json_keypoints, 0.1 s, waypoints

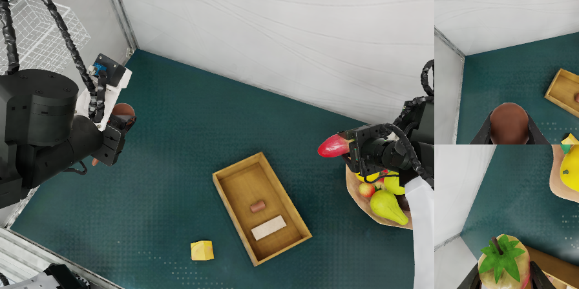R 541 -168 182, 43 44 -79, -61 -50 -61, 48. L 327 237 378, 79 2 -62, -11 -98 -18, 31. Camera 158 -15 774, 41 19 -89, 39 -92 -2
{"right": {"points": [489.4, -220.5, 276.6, 561.9, -150.9, 202.7, 520.2, -185.2, 161.0]}, "left": {"points": [233.0, 234.0, 451.7, 324.6, 212.1, 373.1, 330.2, 261.6, 382.2]}}

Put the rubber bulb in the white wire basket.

{"right": {"points": [509.4, -153.9, 251.9, 584.4, -90.1, 176.4, 536.6, -109.0, 139.4]}, "left": {"points": [202.4, 287.7, 507.3, 297.1, 273.1, 431.5, 300.4, 317.9, 441.0]}}
